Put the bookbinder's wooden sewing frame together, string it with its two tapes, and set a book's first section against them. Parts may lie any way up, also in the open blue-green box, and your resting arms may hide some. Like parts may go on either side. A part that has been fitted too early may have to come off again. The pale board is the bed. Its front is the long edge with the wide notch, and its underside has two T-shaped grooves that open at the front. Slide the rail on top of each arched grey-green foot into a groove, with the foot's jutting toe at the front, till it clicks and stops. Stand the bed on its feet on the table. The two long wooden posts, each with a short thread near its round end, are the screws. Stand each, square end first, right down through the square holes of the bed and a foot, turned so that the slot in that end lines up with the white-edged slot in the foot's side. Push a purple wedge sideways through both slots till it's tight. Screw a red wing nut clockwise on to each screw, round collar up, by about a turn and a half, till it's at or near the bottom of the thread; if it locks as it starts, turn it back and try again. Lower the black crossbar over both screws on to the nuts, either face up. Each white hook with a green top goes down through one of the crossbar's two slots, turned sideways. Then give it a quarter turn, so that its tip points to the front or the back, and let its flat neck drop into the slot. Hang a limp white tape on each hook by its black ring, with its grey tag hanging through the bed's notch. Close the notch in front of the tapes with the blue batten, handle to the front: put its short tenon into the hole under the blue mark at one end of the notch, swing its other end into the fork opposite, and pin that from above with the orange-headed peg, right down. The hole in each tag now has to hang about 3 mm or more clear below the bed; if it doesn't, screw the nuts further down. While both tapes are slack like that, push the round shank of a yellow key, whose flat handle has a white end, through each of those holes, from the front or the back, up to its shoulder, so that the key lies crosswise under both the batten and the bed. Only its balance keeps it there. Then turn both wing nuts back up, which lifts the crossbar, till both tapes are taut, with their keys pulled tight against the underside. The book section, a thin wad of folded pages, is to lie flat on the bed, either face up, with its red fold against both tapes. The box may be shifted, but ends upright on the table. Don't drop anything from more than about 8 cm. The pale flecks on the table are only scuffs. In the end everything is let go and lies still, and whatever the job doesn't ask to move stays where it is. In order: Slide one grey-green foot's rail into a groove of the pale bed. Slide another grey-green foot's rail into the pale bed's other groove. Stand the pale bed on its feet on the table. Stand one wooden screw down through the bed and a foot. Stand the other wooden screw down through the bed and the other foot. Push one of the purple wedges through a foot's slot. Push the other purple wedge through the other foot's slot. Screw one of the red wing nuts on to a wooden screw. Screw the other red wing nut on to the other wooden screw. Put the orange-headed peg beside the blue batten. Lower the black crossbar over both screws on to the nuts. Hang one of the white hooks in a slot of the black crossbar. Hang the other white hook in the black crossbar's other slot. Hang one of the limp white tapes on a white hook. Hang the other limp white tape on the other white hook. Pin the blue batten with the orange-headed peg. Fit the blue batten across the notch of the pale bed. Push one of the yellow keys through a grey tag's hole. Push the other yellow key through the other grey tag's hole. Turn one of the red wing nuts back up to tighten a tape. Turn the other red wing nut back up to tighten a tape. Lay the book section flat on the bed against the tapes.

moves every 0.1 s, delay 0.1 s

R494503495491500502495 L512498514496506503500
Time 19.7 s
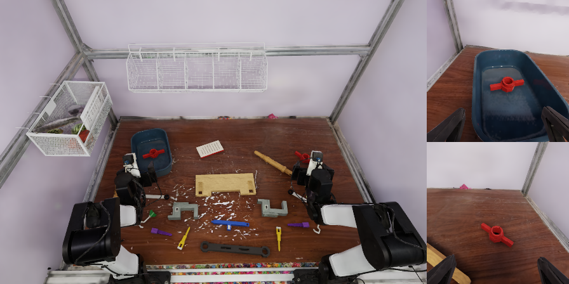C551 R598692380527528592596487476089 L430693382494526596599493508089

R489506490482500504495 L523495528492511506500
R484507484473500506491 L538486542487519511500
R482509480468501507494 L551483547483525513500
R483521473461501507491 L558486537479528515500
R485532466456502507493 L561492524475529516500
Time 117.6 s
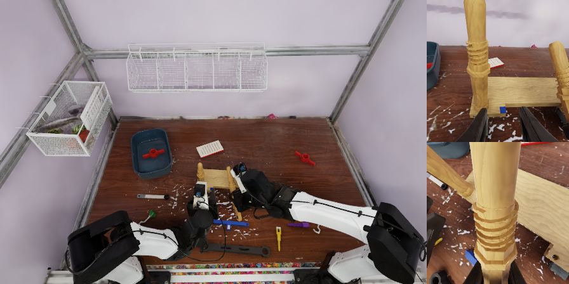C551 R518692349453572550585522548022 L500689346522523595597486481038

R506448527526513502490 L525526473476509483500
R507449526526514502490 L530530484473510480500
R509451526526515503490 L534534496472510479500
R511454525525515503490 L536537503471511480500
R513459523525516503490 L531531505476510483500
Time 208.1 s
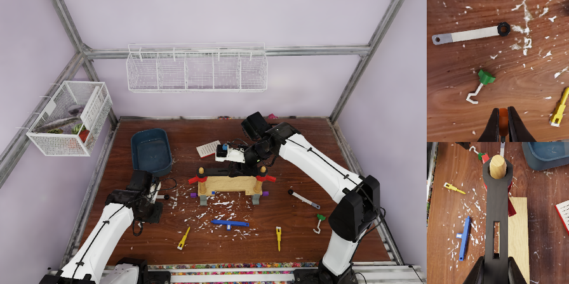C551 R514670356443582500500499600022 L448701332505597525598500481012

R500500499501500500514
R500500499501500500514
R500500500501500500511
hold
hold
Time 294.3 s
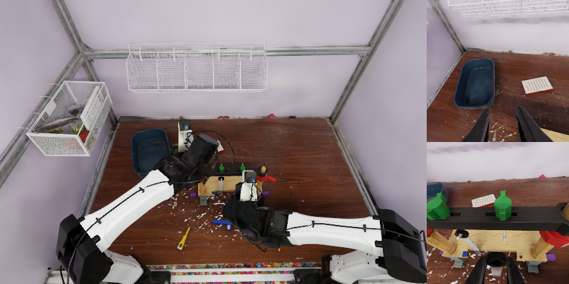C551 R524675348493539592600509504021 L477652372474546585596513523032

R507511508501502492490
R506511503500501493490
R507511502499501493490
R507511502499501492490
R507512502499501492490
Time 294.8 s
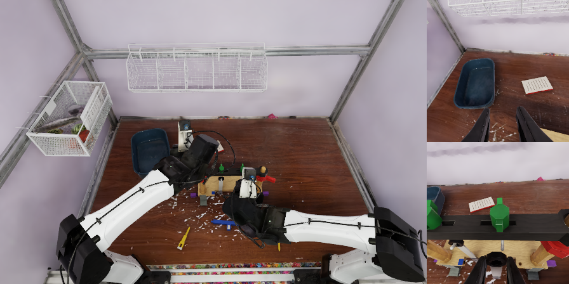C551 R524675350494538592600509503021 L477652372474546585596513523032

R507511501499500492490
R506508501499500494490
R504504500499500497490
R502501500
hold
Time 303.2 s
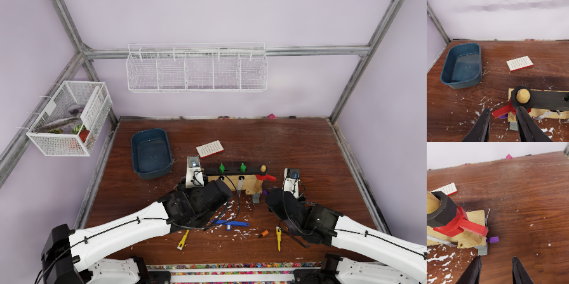C551 R560681345505561579599509486032 L487664348488545588599507510032

R516535481471506510500 L508544484495502505500
R514532478471508512500 L511548484494502507500
R513530473469511515500 L516549485494503506500
R512525470468514517500 L522546487494503504500
R509519466468516519500 L525545486495504502500
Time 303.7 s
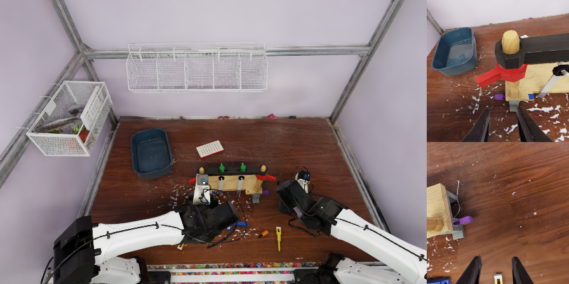C551 R570694339509584553593512466032 L491681341488551585598517504032

R506515464468518520500 L527545485495504500500
R499510463470519521500 L530542479495504497500
R495506463471519521500 L533537476495504493500
R484503465472521521500 L535532471496504490500
R477502466471523521500 L535529469496504488500
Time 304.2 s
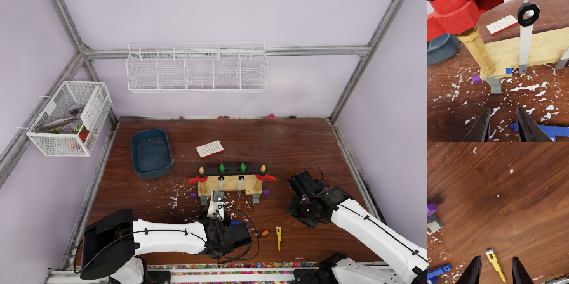C551 R574700329499598521578514439032 L503695333495554584598517495032

R461503471472523520500 L534527467496503487500
R450504475472524519500 L532527466496503487500
R446504482477521515500 L526522471496501489500
R445503486481518513500 L522518476496500490500
R453500490487514510500 L514511486497499493500
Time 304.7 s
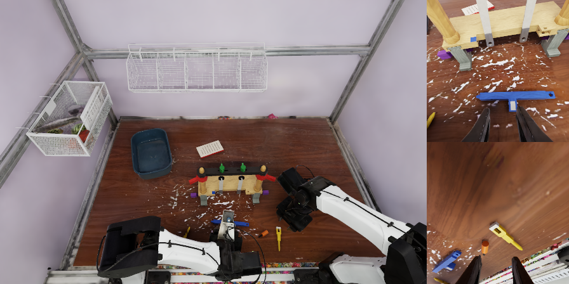C551 R559705322486599492559502419032 L513704320507556582599505488032

R461498493490512508500 L508507493497499495500
R473495494493509506500 L504505497498499498500
R482494496495506505500 L503505498
R489493496496504504500 L502505498
R491493495497502504500 L502505498
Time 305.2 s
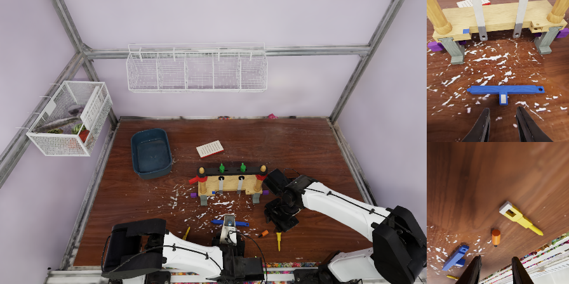C551 R552706322481598488551499414032 L515705319509557582599500489032

R492493495497501504500 L502505498
R492493495497500504500 L502503498
R494494495497500503500 L501502499
R496495496
R500498495
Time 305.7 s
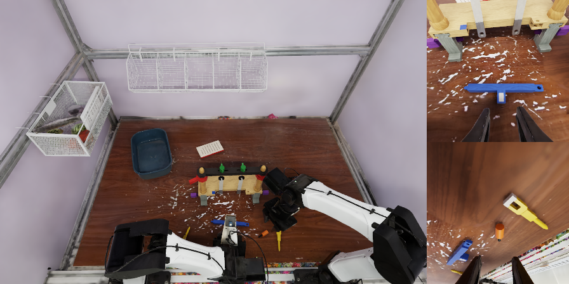C551 R549705322477597487550500413032 L516706319509558581599500490032

R501499496
R502500497
R502500498
hold
hold
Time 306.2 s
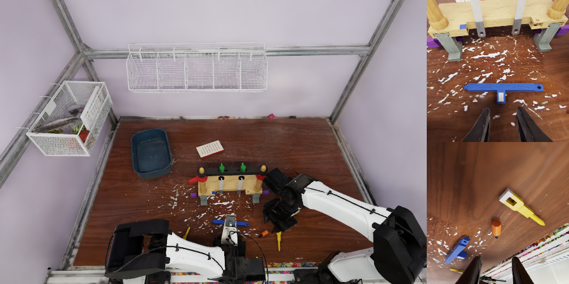C551 R549705320478596485550498413032 L516706319509558581599500489032

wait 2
R498511500 L500509508
R496523498 L500518516500499501500
R495530498 L499525520
R496534498 L497528522
R495527502 L499522516
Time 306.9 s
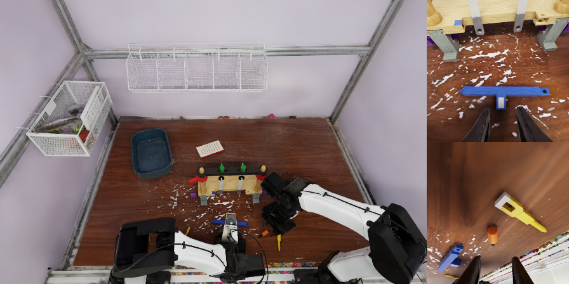C551 R549711318479596483551496414032 L515712323506558581600502491032

R495521504503501501500 L502517510
R495517504503501501500 L502513506
R497517504 L500513505
R499514503 L497510504
R500510502 L496507504
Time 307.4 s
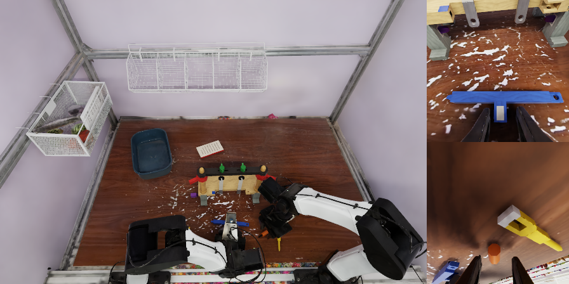C551 R548716319478596485550498414032 L517717325508558581599501489032

R500507501 L496504503
R501506500 L495504503
R501506500 L494504503
R502506499 L494504503
R502505499 L495503502
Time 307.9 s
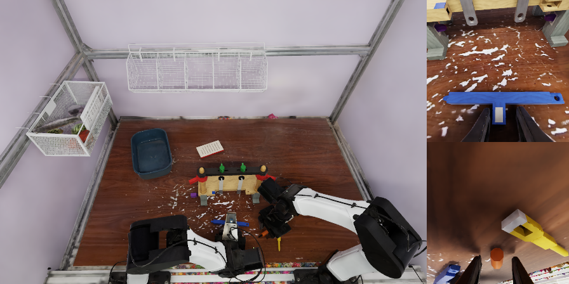C551 R547717319477596486550499413032 L516717326508558581599501490032

R501504500 L497502501
R500502500
hold
hold
hold
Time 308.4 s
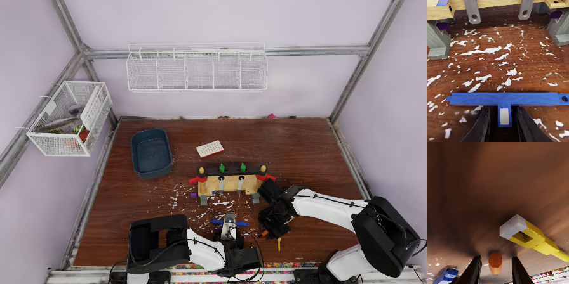C551 R547718319478596486550499413032 L516718326508558581599501490032

R501500500500500500469 L500500500500500500468
R501500500500500500469 L500500500500500500468
R501500500500500500488 L500500500500500500487
R500500501500500500489 L500500500500500500487
R500500501500500500489 L500500500500500500487
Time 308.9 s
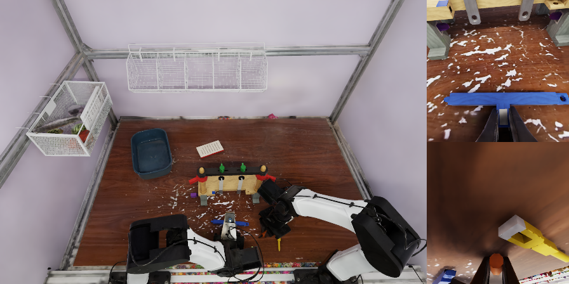C551 R547718319478596486550499413012 L516718326508558581599501490013

R500500501500500500489
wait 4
R500485498500499501490
R500471495501497501490
R498463485503492505490
R495460477506487509490
R496470471508482510490
R498481470507479510490
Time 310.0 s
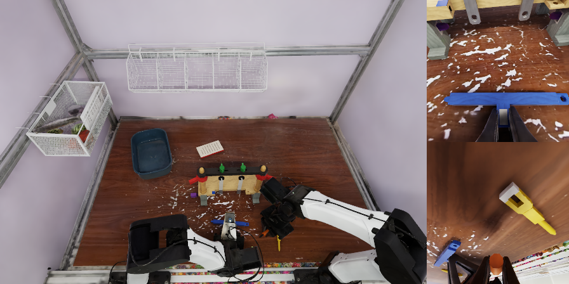C551 R546707316472596491557509419012 L516718326508558581599501490013

R501491477507479510490
R499494485508478511490
R496493493510477512490 L498485501
R493493499512476514490 L497470502
R491492503513476515490 L489460508499501500490
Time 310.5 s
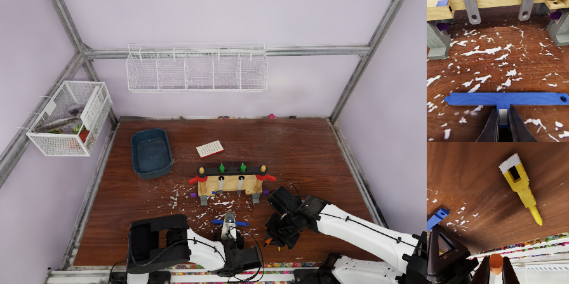C551 R547706309465593492574523437012 L515717326507558581599503490013

R490492506514476516490 L485453514
R489491508516475516490 L489462519499502498490
R489491509517475515490 L492476519498503500490
R490490509519475515490 L511491522498504502490
R490489510520476515490 L529497525499505500490
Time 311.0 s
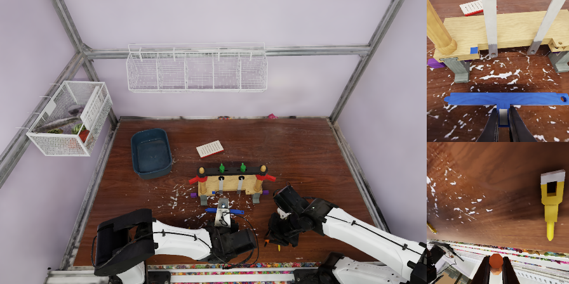C551 R546705312455589495583540462012 L510705334507560580600501491013

R490488510521476515490 L538496525500505498490
R490488510521476514490 L539495523501505496490
R490488510522477514490 L531492518501504495490
R490487510523477514490 L525491515501503495490
R490487510524477513490 L520491514501502495490
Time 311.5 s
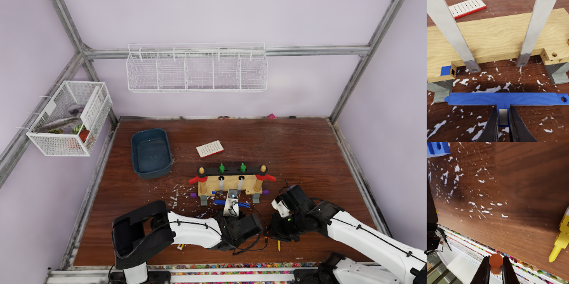C551 R545704315446584502584554492012 L519707341508561579599503487013

R490485511525477513490 L516491514502502495490
R491485511525478512490 L513491515502501495490
R492485511526478512490 L512490515502501495490
R492485511527478511490 L511490512502501495490
R492484510527479511490 L511489510502501495490
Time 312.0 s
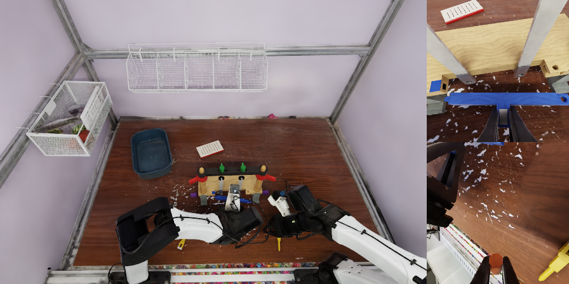C551 R545703318438578509577558524012 L519707346508561579599503487013

R492484510528479511490 L510489508502501495490
R492483510528479510490 L508489507502501495490
R492483510529480509490 L508489507502501495490
R492482511529480509490 L508489506502501495490
R493483512530481508490 L508489505502500495490
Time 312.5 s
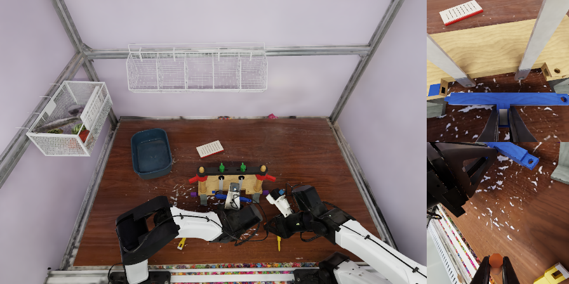C551 R545701321432572516567551554012 L519708346509561578599504486013

R494483514530481508490 L508489505502500494490
R494484517531481507490 L508489505502500494490
R494484519531481507490 L508489505502500494490
R494486523531481506490 L507489505502500495490
R494487525531480506490 L506491503502500496490
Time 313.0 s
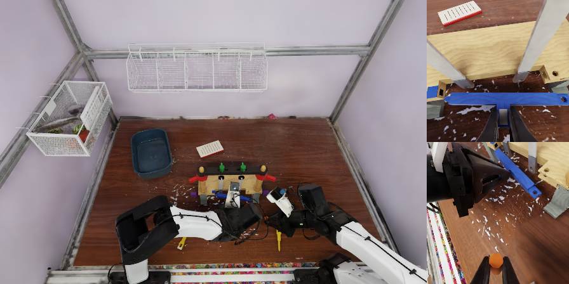C551 R546699327427565523554533577012 L520707348510561579599502486013

R494488530532480506490 L505492501
R493487534533480506490 L504493500
R493486532531482506490 L503494500
R493483531529484506490 L502495500
R492478524524488507490 L501497499
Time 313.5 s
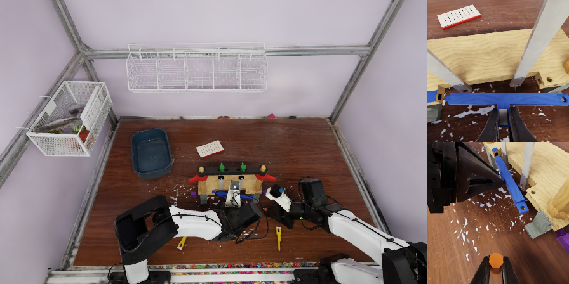C551 R547703336424559526541513590012 L521705348512560579599499486013

R491477517519491507490
R492478510514493506490
R493480507510495506490
R494482506508496505490
R494483506507496505490
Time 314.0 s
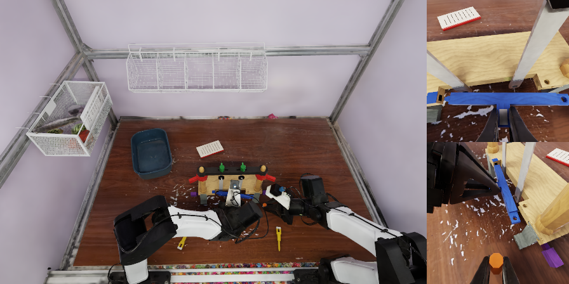C551 R547701340421555528536504593012 L521705348512559580599499486013

R495485505507497504490
R496488504505498503490
R498494501503499502490
R499496500
hold
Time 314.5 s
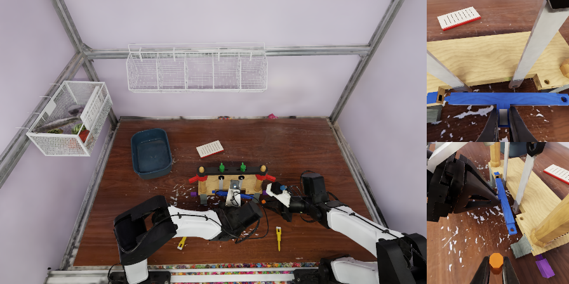C551 R545697341418550528533500595012 L521705348512559580599499486013

hold
hold
R501502500
R501502500
R501502500
R501502500
R501502500
R500502499
hold
hold
R500502499
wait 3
L499500501
L497500501501501500490
L497500501
L498500500
hold
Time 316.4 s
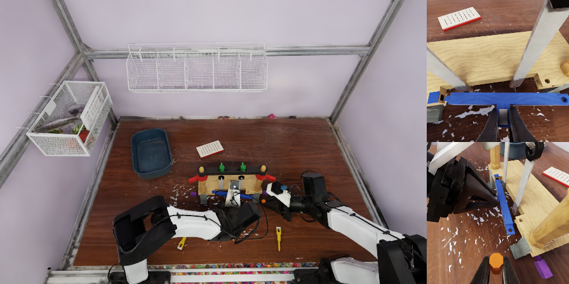C551 R545697341418550529533499594012 L521704348512559580599499485013

L499502500
L499502500
L499502500
hold
hold
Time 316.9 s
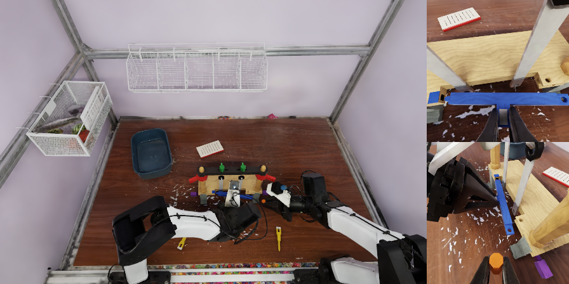C551 R545697341418550529533499594012 L521705348513559580599499485013

hold
hold
hold
L497500501
L496500501
L496500501
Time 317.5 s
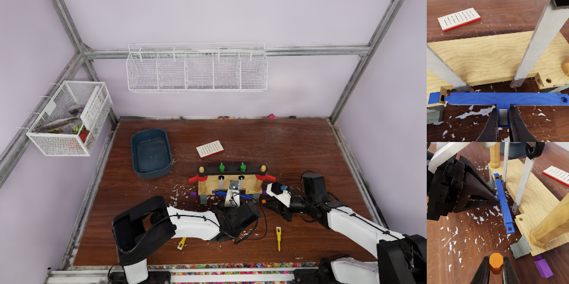C551 R545697341418550529533499594012 L520705348512559580599500485013

L497500500
L498500500
L497500500
L498500500
L498500500
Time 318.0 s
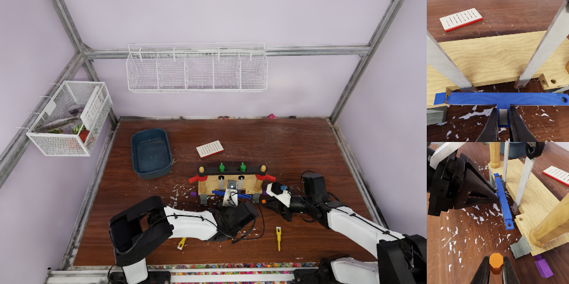C551 R545697341418550529533499594012 L519705348513559580599498485013

L498501500
L498501500
L498501500
hold
hold
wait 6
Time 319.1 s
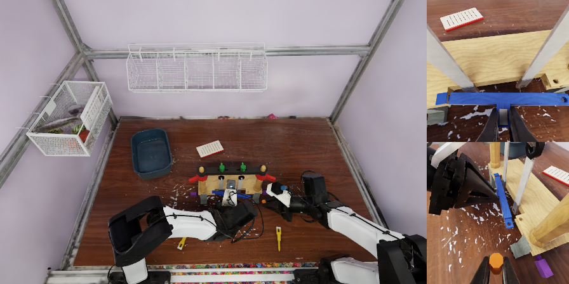C551 R545697341418550529533499594012 L518705349513559580599499485013

L498500501500499500490
L496500502500498500490
L496500502
L497500502
L498500501
L498500501
L498500501
L498500501
L498500501
L498500501
L498500501
L498500501
L498500501
L498501500
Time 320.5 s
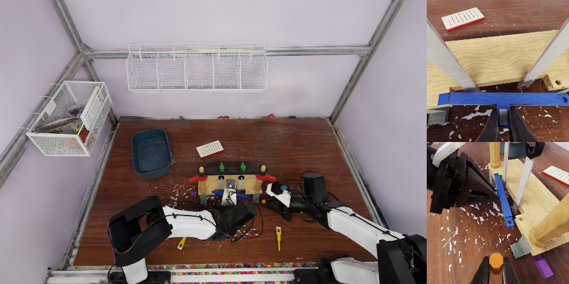C551 R545697341418550529533499594012 L518705349512559580599499486013

hold
L498501500
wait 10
L500500500
L500500500498500500490
L500501500497500501490
L500501500496500501490
L501501500495500501490
L503500500495500500490
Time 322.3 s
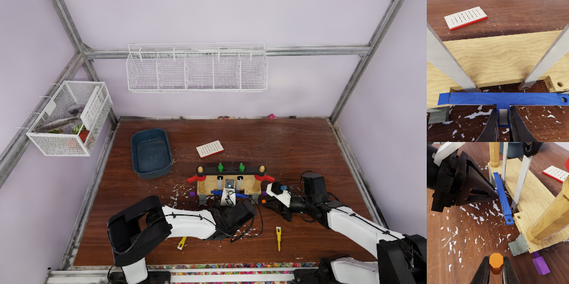C551 R545697341418550529533499594012 L516705349510560579599500487013

L504500499495501499490
L506500499495501499490
L506500499495501499490
L506500499495501499490
L506501499495502499490
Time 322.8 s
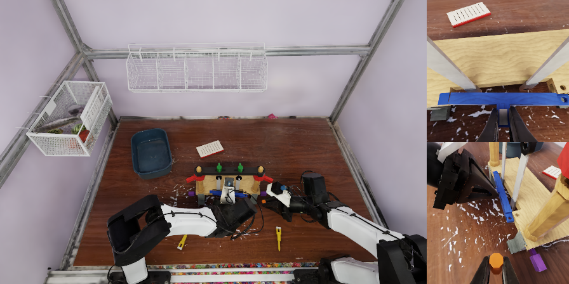C551 R545697341418550529533499594012 L516705349508563577599501489013

L506501499495502499490
L506501499495502499490
L506501499495501499490
L505501499497501499490
L505502499
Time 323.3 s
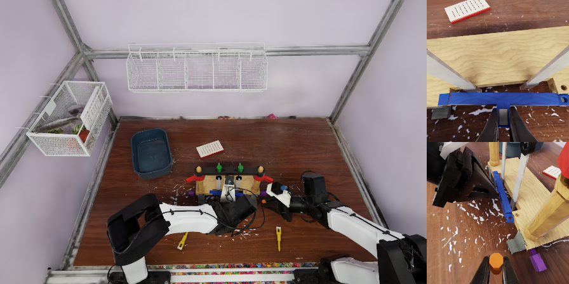C551 R545697341418550529533499594012 L516705349507567574599502489013

L505502499
L505502499
L505501499
L505502499
L505502499
L505502499
L504501499
L504501499
L503501500
L503501500
L502501499
L502500497501501500490
L501500498502501500490
hold
L500500498503501500490
L500500498504501499490
L500501498504502499490
L500500498504502499490
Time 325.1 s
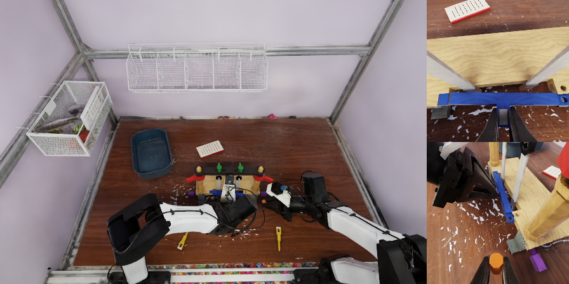C551 R545697341418550529533499594012 L516705349507565576599501489013

hold
L499500498
L498500498501501500490
L498500498502501499490
L498500498
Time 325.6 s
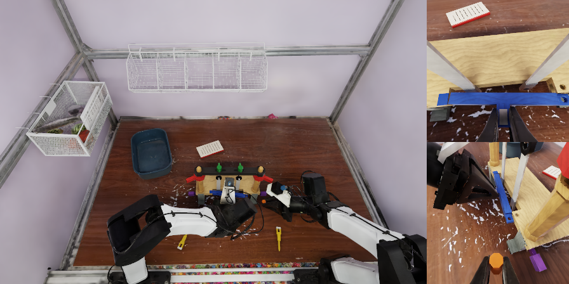C551 R545697341418550529533499594012 L516705349509562578599502488013

L498499499
L498500499502500500490
L498500499
L497500499502499499490
L497500499
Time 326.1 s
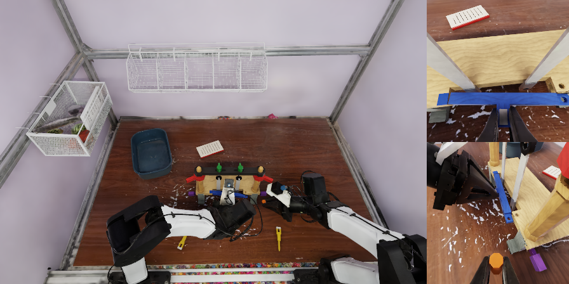C551 R545697341418550529533499594012 L516705349510560579599501487013

L498500499501498500490
L498500500
L498501500501497500490
L498501500501496500490
L498501501501496501490
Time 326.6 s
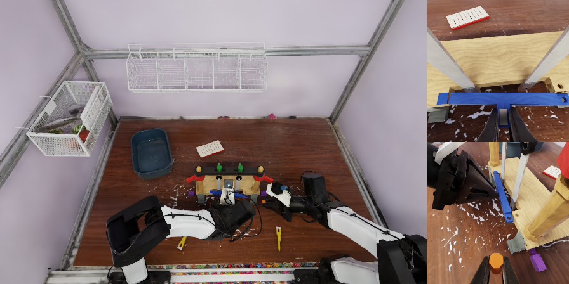C551 R545697341418550529533499594012 L516705349510559580599499488013

L498501502500496502490
L498501502500497502490
L497501502500498502490
L497502502
L497502502
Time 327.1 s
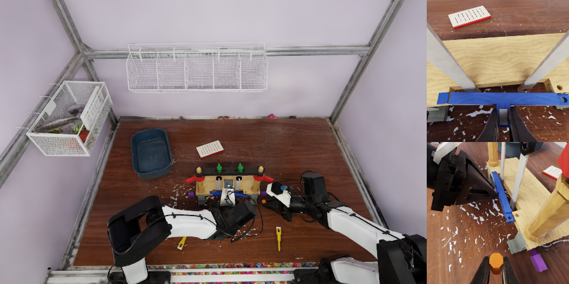C551 R545697341418550529533499594012 L516705349509560580600498490013

L497501502
L497501502
L497501501
L498501500
L498501500
L498501500
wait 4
L499500499500501501490
L499500499501502502490
L498501499501502502490
L498501498501503502490
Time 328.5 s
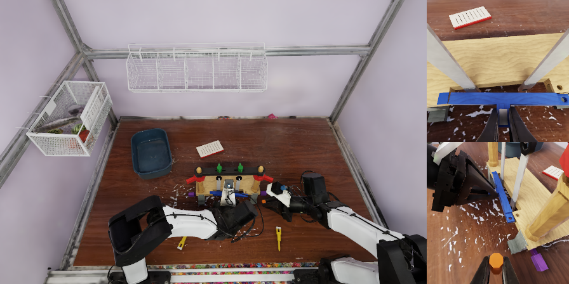C551 R545697341418550529533499594012 L516705349508560580599501489013

L498500499
L498500499501502500490
L498499499
L498499499
L498499500
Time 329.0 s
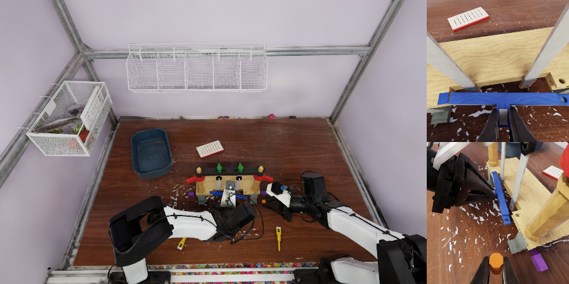C551 R545697341418550529533499594012 L516706348508559580599505486013

L498499500
L498498500
L498498500
L498499500
L498499500
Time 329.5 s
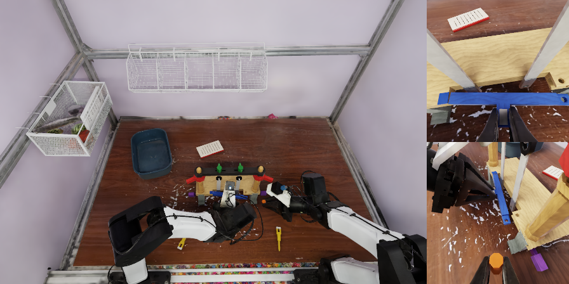C551 R545697341418550529533499594012 L516706348509558581599504486013

hold
hold
hold
hold
hold
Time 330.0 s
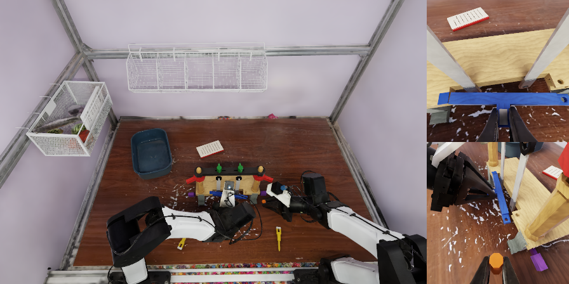C551 R545697341418550529533499594012 L516705348510559580599502486013

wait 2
L499499501500499499490
L498499501
L498499501501498499490
L498500501
hold
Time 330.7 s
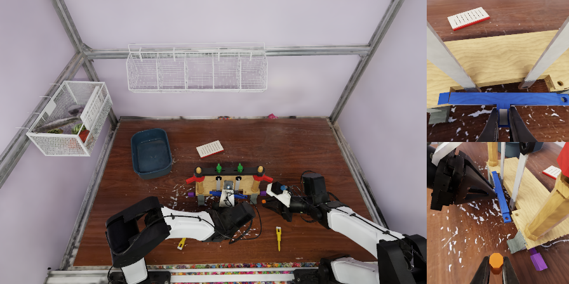C551 R545697341418550529533499594012 L515705348510559580599500487013

hold
L498500501
L498500501
L498501501
hold
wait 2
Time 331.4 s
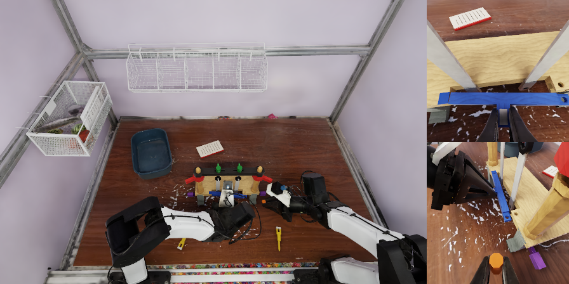C551 R545697341418550529533499594012 L515705349509558581599501488013

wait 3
L498500501
L496499502500499500490
L497499502500498500490
L497499502
L499499502500498499490
L500499501
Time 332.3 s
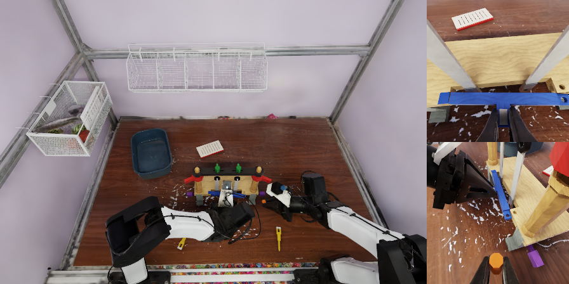C551 R545697341418550529533499594012 L514705349508558581599500490013

L501499501
L502499500500498500490
L503499500
L504499501500498500490
L505499501
